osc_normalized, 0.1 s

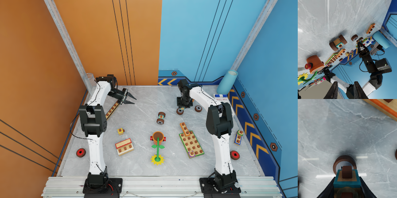R 477 -175 65, 22 -1 -98, -4 -100 0, 31. L 441 158 178, 1 -81 -58, 72 -40 57, 26. Camera -135 58 871, 65 1 -76, 0 -100 -1

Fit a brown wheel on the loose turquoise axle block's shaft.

[0.000, 0.001, -0.002, 0.003, 0.001, -0.004, 1.00, 0.000, 0.000, 0.000, 0.000, 0.000, 0.000, 0.43]
